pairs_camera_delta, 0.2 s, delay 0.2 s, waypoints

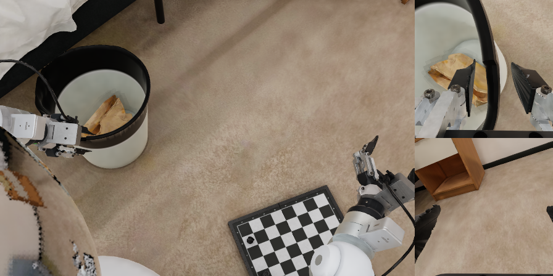R 385 29 913, 53 -67 52, 75 65 8, 101. L -272 10 1034, 46 15 88, -10 99 -12, 37. Camera 1142, 0 -45 -89

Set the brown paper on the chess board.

L: position x=-20 y=-4 z=-31 rotation rx=+0.1 ry=-0.4 rz=-0.2 grip=+1
